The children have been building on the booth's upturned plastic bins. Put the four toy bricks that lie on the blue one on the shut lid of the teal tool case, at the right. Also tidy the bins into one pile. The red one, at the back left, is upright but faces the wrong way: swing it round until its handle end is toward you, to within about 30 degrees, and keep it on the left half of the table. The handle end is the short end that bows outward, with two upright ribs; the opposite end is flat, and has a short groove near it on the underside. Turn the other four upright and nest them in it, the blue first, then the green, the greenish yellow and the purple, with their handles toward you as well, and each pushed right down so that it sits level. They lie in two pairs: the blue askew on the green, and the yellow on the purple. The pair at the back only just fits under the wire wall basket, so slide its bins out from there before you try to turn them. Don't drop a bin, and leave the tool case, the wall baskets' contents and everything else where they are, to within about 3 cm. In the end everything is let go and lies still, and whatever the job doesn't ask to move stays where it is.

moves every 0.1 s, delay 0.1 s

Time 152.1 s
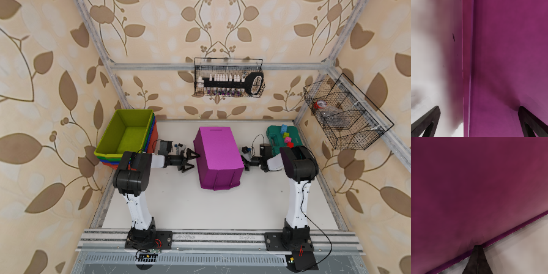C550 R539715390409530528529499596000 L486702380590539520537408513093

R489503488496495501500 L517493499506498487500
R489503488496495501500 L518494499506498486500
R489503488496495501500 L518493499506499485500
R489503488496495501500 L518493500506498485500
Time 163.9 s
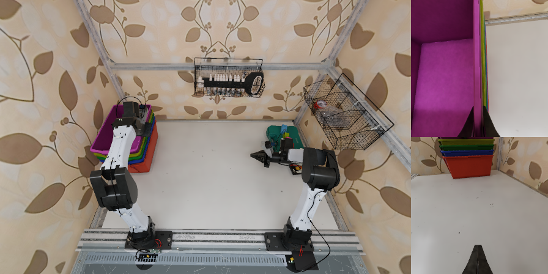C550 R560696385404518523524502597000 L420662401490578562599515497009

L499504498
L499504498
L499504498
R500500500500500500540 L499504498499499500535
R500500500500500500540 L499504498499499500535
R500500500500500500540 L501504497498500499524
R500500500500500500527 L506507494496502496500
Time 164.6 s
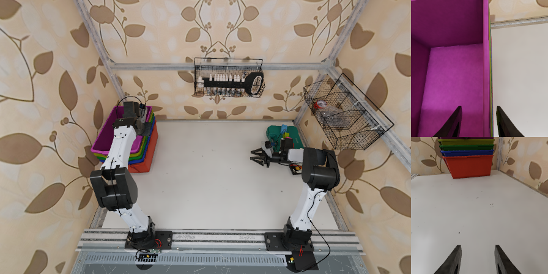C550 R560696385404518523524502597042 L418661403486576563598518499041

R500500500500500500519 L507507493495502496500
R500500500500500500507 L507507493495502496500
L506506494496502496500
L505504496498502497500
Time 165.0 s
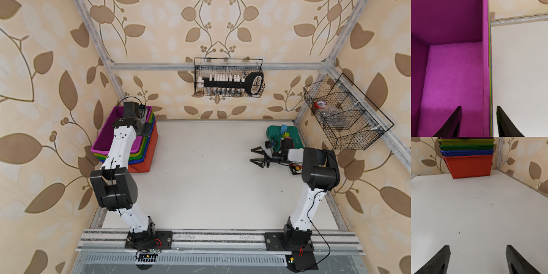C550 R560696385404518523524502597065 L419662402487578562598518499042

L503502499
L502486497502501499500
L501471493505501500500
L503447488511501500500
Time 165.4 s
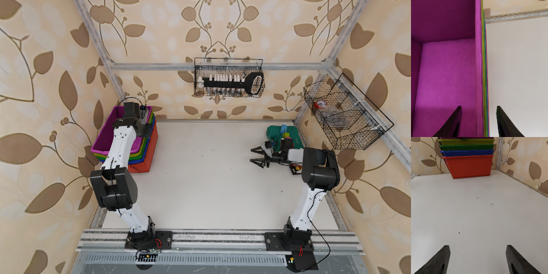C550 R560696385404518523524502597065 L420662400490579560599515496042

L505424485516502500500
L525433472514501501500
L544454460509501501500
L553483455
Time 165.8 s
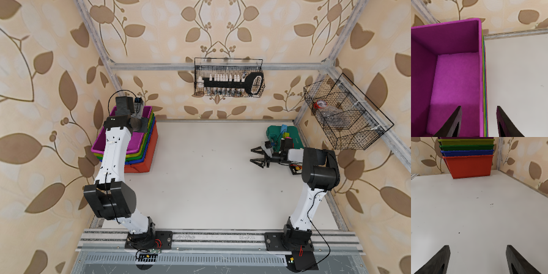C550 R560696385404518523524502597065 L425643394492570571599516496042

L550500457
L529508470496494500500
L515509479497492500500
L502508490498491501500
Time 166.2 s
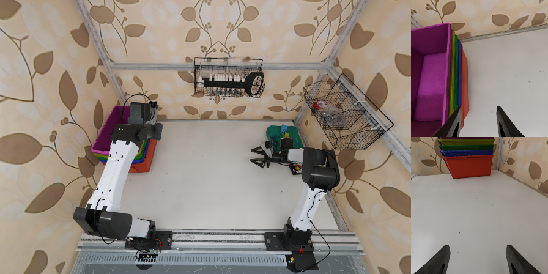C550 R560696385404518523524502597065 L443638381497569573598515490042

L496506495499492501500
L494504500500493501500
L494503501500495501500
L495503501500496501500
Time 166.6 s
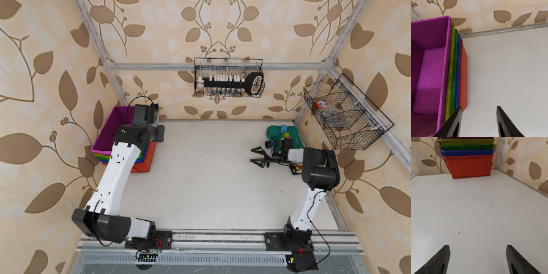C550 R560696385404518523524502597065 L444639379494570572599515494042

L496503501500497501500
L497502501
L498501501
hold
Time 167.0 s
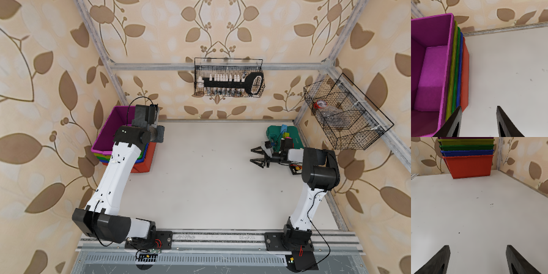C550 R560696385404518523524502597065 L443640379492570571599515496042

hold
hold
hold
hold
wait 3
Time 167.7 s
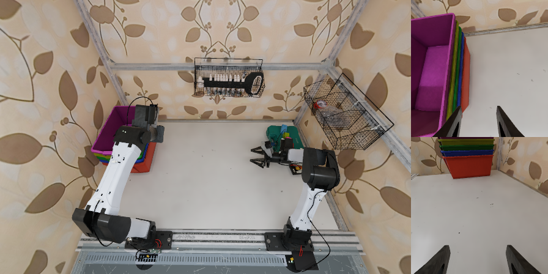C550 R560696385404518523524502597065 L443640379491570571599516497042

hold
hold
hold
hold
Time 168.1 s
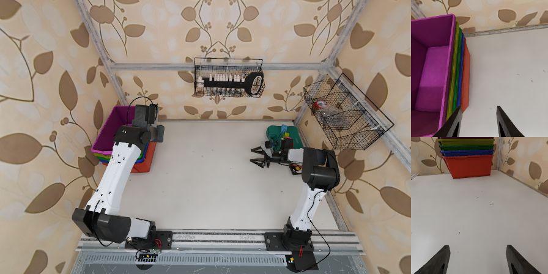C550 R560696385404518523524502597065 L443640379491569571599516497042

hold
hold
hold
hold
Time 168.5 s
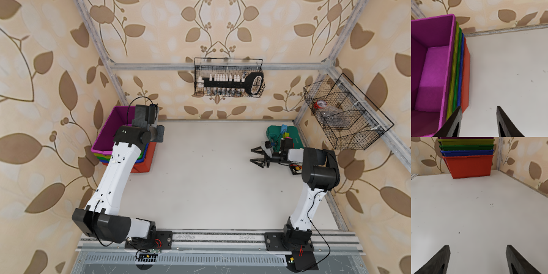C550 R560696385404518523524502597065 L443640379491569571599516497042

hold
hold
hold
hold
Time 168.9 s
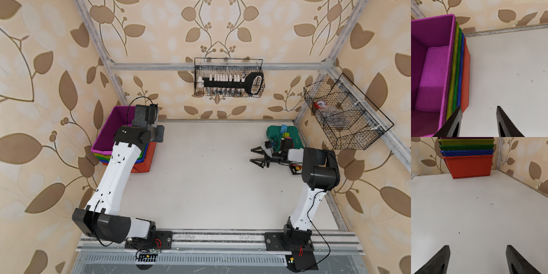C550 R560696385404518523524502597065 L443640379491569571599516497042

done
